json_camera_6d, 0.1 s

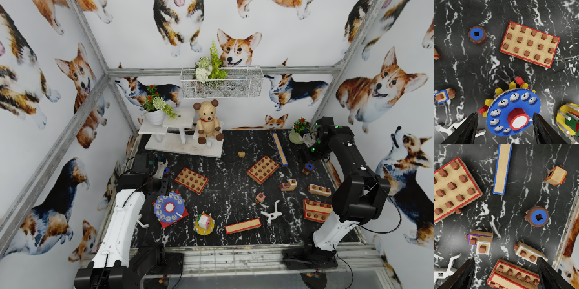R 419 69 869, -2 44 90, 97 -20 12, 70. L -229 173 775, 8 24 97, 99 13 -11, 60. Camera 884, 0 -65 -76
{"right": {"position": [0.419, 0.069, 0.869], "rotation": [-0.234, -0.873, 0.427, 0.972, -0.202, 0.119], "gripper": 0.070}, "left": {"position": [-0.229, 0.173, 0.775], "rotation": [0.151, -0.963, 0.224, 0.986, 0.129, -0.110], "gripper": 0.060}}

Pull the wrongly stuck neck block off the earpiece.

{"right": {"position": [0.459, 0.072, 0.909], "rotation": [-0.271, -0.785, 0.556, 0.962, -0.224, 0.153], "gripper": 0.070}, "left": {"position": [-0.229, 0.173, 0.775], "rotation": [0.151, -0.963, 0.225, 0.986, 0.129, -0.109], "gripper": 0.060}}
